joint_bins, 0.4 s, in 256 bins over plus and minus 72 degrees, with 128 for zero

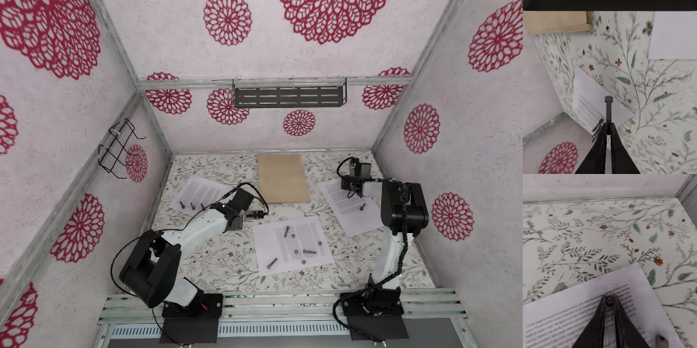R joints -7 122 70 7 -1 0, 526 -358 25, 71 -7 -70, -10 -100 0, 12. L joints -33 85 50 -31 -23 56, 308 182 93, 54 13 -83, -84 -5 -55, 6. Camera -125 61 880, 63 0 -77, -1 -100 -1

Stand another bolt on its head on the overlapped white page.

128 129 129 127 128 128 0 143 159 159 107 114 168 0
